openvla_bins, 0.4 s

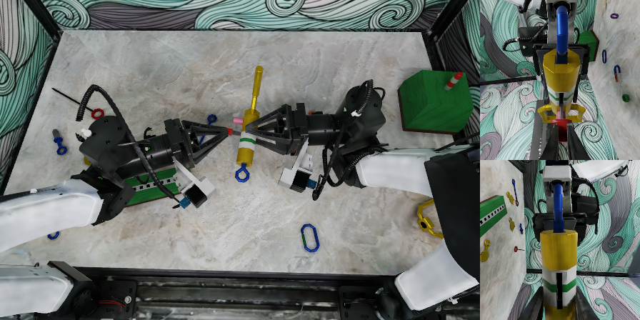R 25 -50 564, -100 4 -3, 1 -32 -95, 28. L -35 -48 562, 94 -30 14, -4 32 95, 9. Camera 698, -2 -42 -91

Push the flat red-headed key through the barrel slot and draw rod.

129 130 127 127 131 138 0 128 128 128 128 127 128 0
